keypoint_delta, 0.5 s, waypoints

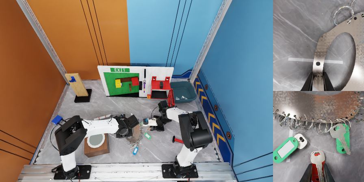R 96 873 385, -49 87 -2, -8 -2 100, 21. L -85 873 344, 2 98 22, 99 -5 10, 20. Camera 888, -1 77 64, 100 1 0

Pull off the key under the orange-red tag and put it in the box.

R505496498504503520508504478 L493498497480502499503499501
